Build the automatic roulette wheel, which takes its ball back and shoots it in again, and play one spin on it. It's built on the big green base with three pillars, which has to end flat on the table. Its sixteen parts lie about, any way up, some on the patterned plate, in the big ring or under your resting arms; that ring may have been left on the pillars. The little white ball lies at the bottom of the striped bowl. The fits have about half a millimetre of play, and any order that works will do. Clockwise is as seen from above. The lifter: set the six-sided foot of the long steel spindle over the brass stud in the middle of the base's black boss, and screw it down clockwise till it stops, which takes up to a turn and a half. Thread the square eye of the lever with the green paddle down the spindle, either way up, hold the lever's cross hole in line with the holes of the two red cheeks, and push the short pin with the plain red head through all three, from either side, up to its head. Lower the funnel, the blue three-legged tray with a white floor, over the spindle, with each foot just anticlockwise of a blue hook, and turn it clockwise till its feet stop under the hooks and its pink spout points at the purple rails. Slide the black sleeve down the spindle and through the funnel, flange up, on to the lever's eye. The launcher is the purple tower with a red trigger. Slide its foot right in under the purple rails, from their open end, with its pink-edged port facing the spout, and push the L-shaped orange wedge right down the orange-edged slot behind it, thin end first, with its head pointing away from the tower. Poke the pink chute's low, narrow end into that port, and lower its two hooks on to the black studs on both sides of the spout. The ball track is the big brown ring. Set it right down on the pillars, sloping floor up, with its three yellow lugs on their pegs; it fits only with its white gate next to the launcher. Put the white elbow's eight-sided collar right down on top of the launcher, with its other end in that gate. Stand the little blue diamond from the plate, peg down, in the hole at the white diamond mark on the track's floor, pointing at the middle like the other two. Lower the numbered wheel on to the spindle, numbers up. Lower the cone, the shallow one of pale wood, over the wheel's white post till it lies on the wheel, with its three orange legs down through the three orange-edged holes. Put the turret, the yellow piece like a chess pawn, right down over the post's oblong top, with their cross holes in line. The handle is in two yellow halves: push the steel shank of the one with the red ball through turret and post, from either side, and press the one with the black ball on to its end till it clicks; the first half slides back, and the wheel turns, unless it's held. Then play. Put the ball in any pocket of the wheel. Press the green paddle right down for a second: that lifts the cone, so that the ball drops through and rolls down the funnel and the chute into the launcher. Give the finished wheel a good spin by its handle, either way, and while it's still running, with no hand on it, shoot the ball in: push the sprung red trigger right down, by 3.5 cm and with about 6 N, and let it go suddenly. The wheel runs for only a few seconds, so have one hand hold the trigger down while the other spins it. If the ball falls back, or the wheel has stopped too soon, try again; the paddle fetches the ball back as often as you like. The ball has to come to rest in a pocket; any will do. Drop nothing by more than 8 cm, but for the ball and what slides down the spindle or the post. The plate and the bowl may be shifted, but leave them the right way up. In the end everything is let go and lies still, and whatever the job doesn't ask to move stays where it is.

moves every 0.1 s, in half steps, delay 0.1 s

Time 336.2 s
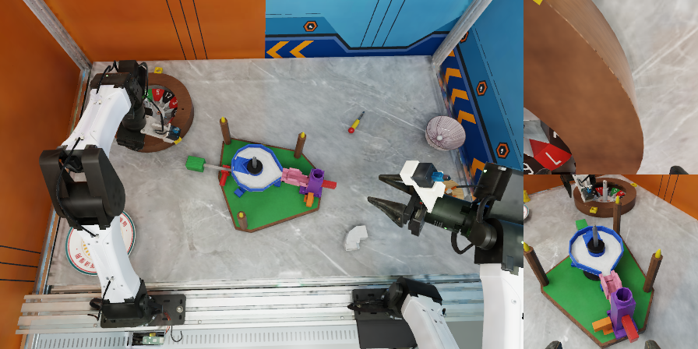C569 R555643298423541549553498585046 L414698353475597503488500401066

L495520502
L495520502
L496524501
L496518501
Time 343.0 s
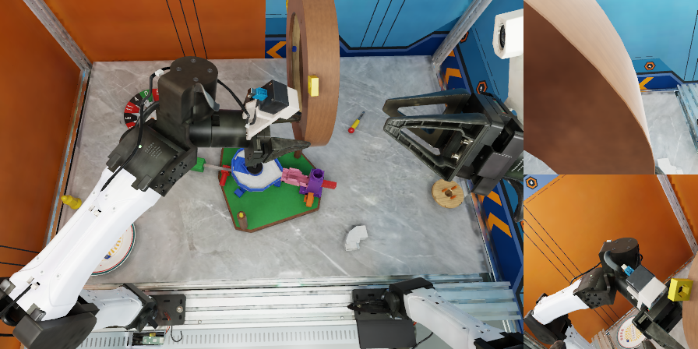C569 R531568292406504533530553579041 L520609309597521508506509401042

L508374396523540455490
L499384410524534462490
L487398431527522467490
L483406447527516472490
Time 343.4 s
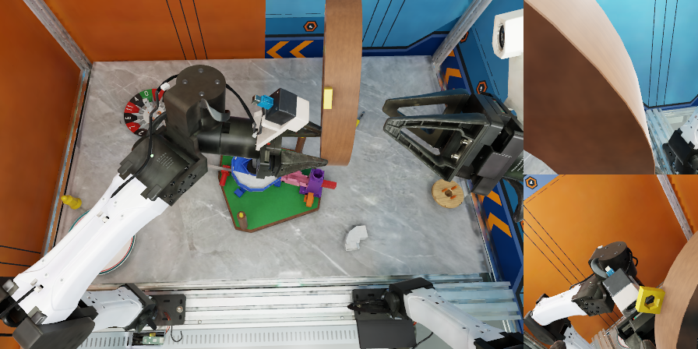C569 R531568292406504533530553579041 L525603300599510491491505401042

L480414456529510474490
L478418460529508474490
L480420461530508475490
L480420461530508477490
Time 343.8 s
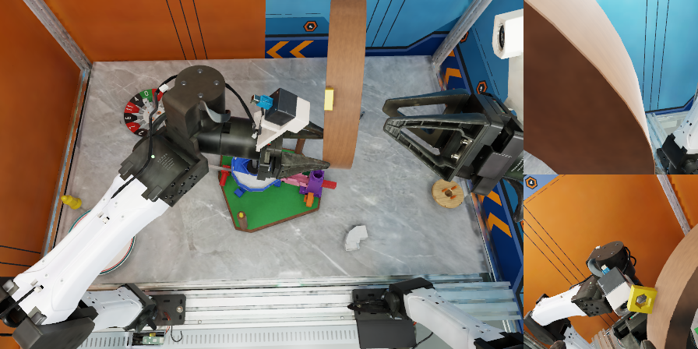C569 R531568292406504533530553579041 L526601298599508489488505401042

L481426465527506478490
L487442478524504481490
L495462490517502487490
L502484501509500493490
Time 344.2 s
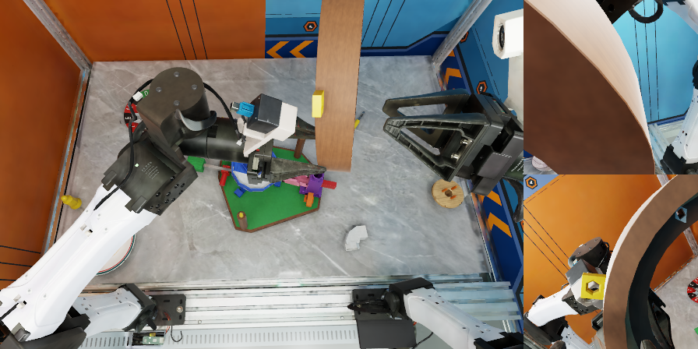C569 R531568292406504533530553579041 L522592293599501486486515402042

L506496506
L505500508
L505504508
L505506508
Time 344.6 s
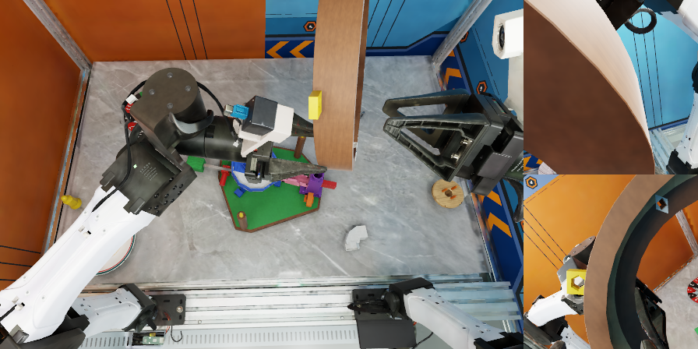C569 R531568292406504532530553579041 L522590293599498485486519403042

L504506508
L504506508
L502504505
L501502503
hold
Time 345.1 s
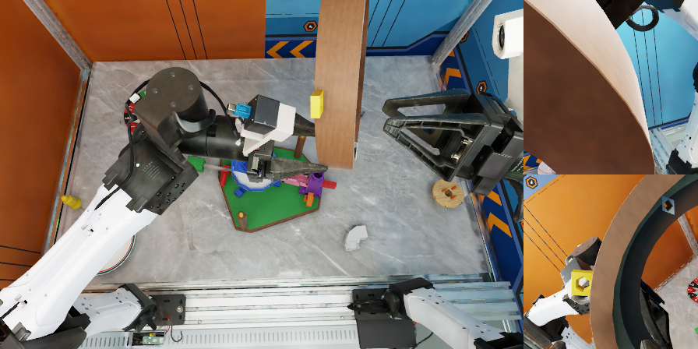C569 R531568292405504532530553579041 L523591293599499485486518403042

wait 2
R496500501
R489500502
R479500505
R472500511
R472500518500508500500
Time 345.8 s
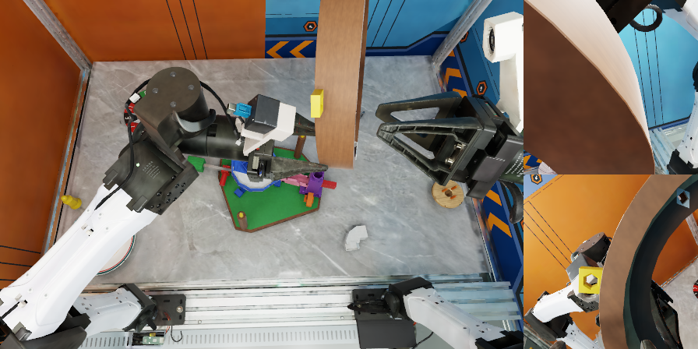C569 R528568291404505529527553580041 L523591294599499486486518403042

R473496522501510503500
R475492523503512503500
R479492522503510503500
R480494525503510503500
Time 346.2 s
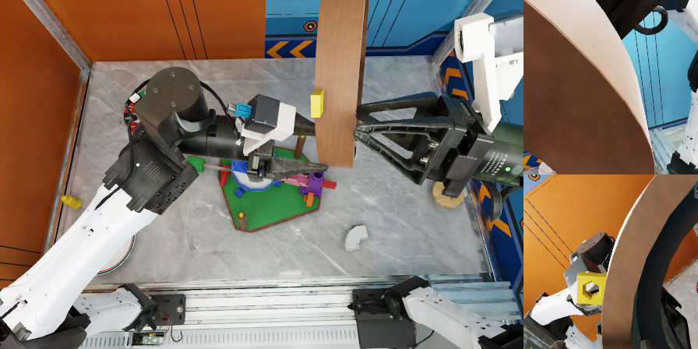C569 R523569291404506529527554580041 L523591294599499486486518403042

R485494524503510503500
R484494522503508503500
R484494520503508503500
R484494520501508503500
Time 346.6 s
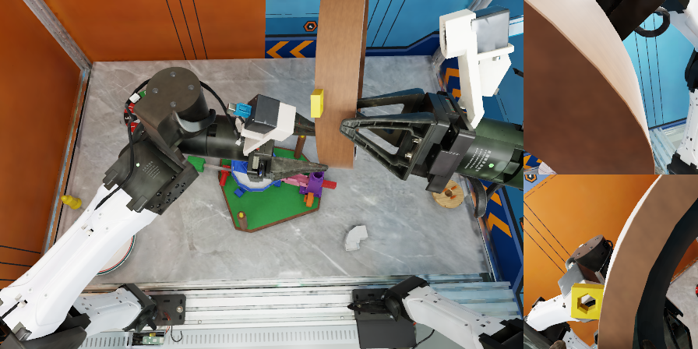C569 R520569293405506530528553580041 L523591294599499486486518403042

R489494517501506503500
R496492516503506503500
R500488511503506503500
R502486505505506504500
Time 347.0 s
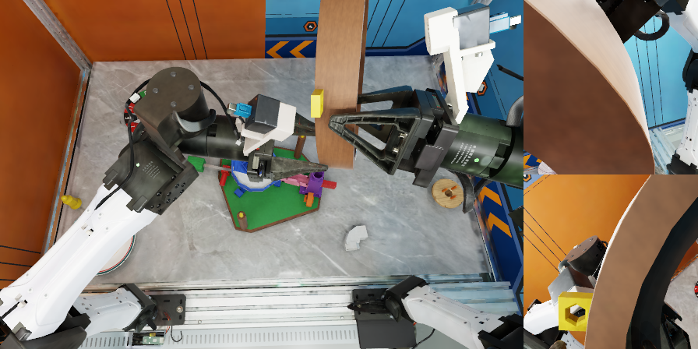C569 R518570294405507531529554579041 L523591294599499486486518403042

R502486505505504504500
R501486504505504504500
R501486503505504504500
R499490502
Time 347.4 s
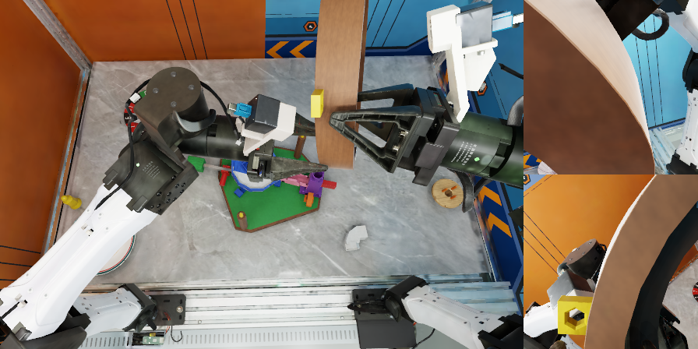C569 R518569295406506532530554579041 L523591294599499486486518403042

R500492500
R501496498
hold
R501500498500498500460
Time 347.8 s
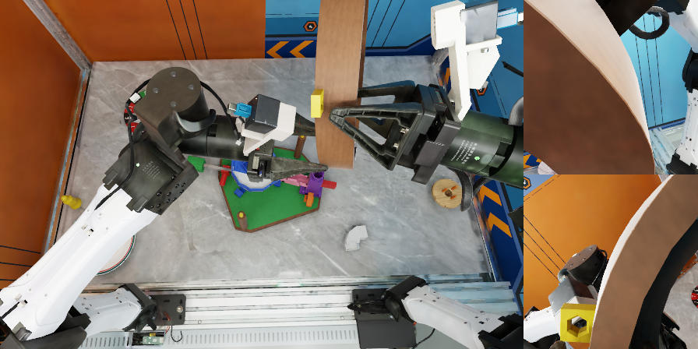C569 R518568295406504534531553579041 L523591294599499486486518403042

R501500498500498500460
R501500496500498500482
R501500498498500499482
R501500498498500499482
